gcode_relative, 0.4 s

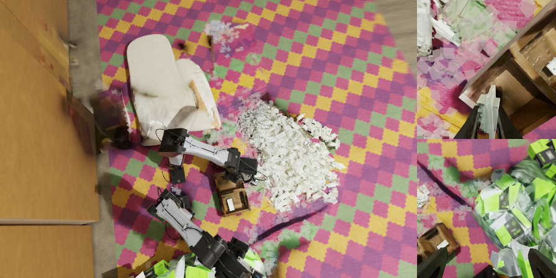R 184 -335 313, 38 -29 -88, -62 -78 -1, 92. L 281 5 97, 14 -11 -98, -68 -74 -2, 22. Camera 107 -188 1292, 6 32 -95, 98 -20 0

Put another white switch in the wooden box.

T2 G91 G1 X-5.7 Y-41.5 Z0.5 A0.0 B0.2 C-16.2 S0.0
